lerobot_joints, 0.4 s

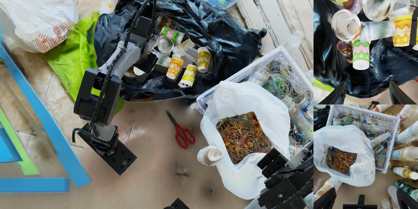R joints -13 78 98 -84 -7 -11, 278 -238 463, 46 2 -89, 1 -100 -2, 93. L joints 22 95 58 -44 2 9, 291 310 200, 15 2 -99, 23 -97 2, 65. Camera -14 -51 1495, 17 17 -97, 69 -72 0
{"right_j1.pos": -12.6, "right_j2.pos": 77.8, "right_j3.pos": 98.2, "right_j4.pos": -84.1, "right_j5.pos": -6.8, "right_j6.pos": -11.0, "right_grip.pos": 100, "left_j1.pos": 21.9, "left_j2.pos": 95.3, "left_j3.pos": 57.6, "left_j4.pos": -43.7, "left_j5.pos": 2.3, "left_j6.pos": 8.6, "left_grip.pos": 70}

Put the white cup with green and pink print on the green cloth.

{"right_j1.pos": -12.6, "right_j2.pos": 77.8, "right_j3.pos": 98.2, "right_j4.pos": -84.1, "right_j5.pos": -6.8, "right_j6.pos": -11.0, "right_grip.pos": 100, "left_j1.pos": 22.9, "left_j2.pos": 99.2, "left_j3.pos": 56.9, "left_j4.pos": -40.4, "left_j5.pos": 1.5, "left_j6.pos": 7.4, "left_grip.pos": 68}
